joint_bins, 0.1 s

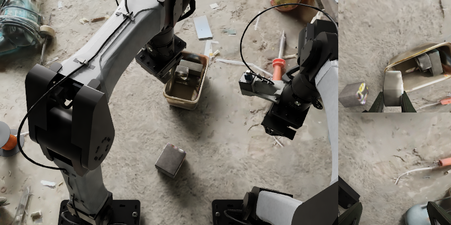R joints -13 79 65 -77 0 -72, 214 -237 149, -1 0 -100, 86 -50 -1, 89. L joints -26 110 100 -79 0 -74, 332 31 155, 2 -1 -100, 75 -66 2, 24. Camera -2 9 724, 36 1 -93, 0 -100 -1

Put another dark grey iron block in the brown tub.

128 128 128 128 128 128 248 124 136 141 124 128 116 0
